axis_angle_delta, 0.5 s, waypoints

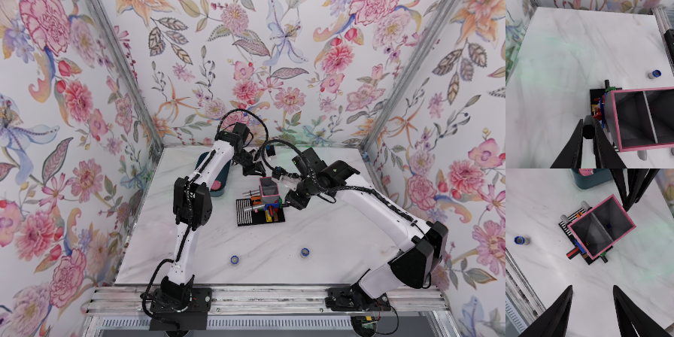R 286 -72 223, 29 31 -90, 85 -51 9, 55. L 427 22 185, 0 -67 -74, -100 -5 4, 16. Camera -124 71 882, 63 -1 -77, 0 -100 1

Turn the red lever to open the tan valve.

right rotation: -0.90 -0.17 -0.39 0.1; gripper: 5.5
left position: -0.3 2.7 -1.4; rotation: 0.96 -0.06 0.27 1.4; gripper: 1.4
